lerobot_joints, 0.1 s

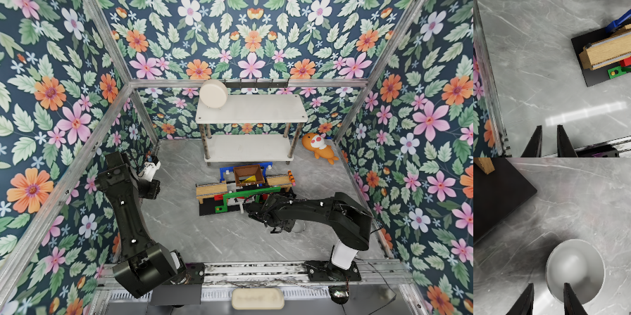R joints 59 103 62 -67 31 100, 197 -150 66, 30 -50 -81, -62 -75 23, 30. L joints 30 73 80 -78 19 39, 249 386 252, 41 -11 -91, -22 -98 3, 17. Camera -125 84 908, 63 -1 -78, -2 -100 0
{"right_j1.pos": 59.5, "right_j2.pos": 102.5, "right_j3.pos": 61.8, "right_j4.pos": -67.3, "right_j5.pos": 31.2, "right_j6.pos": 100.3, "right_grip.pos": 32, "left_j1.pos": 30.0, "left_j2.pos": 72.5, "left_j3.pos": 79.5, "left_j4.pos": -78.0, "left_j5.pos": 18.9, "left_j6.pos": 38.9, "left_grip.pos": 18}

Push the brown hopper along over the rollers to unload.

{"right_j1.pos": 56.8, "right_j2.pos": 94.4, "right_j3.pos": 57.3, "right_j4.pos": -64.2, "right_j5.pos": 32.0, "right_j6.pos": 89.0, "right_grip.pos": 33, "left_j1.pos": 23.8, "left_j2.pos": 71.6, "left_j3.pos": 77.6, "left_j4.pos": -73.1, "left_j5.pos": 18.3, "left_j6.pos": 34.8, "left_grip.pos": 0}
